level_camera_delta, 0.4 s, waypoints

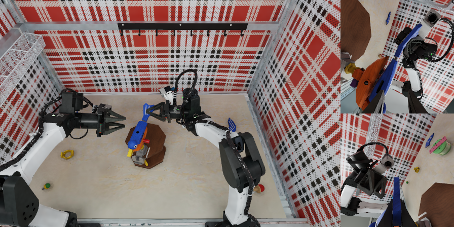R -84 617 518, -99 8 7, 10 93 34, 7. L -179 597 448, 94 28 17, 21 -91 37, 32. Camera 876, 0 77 64, 100 -1 0

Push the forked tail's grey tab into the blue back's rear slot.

R496503492499498500493 L500500500500500500501
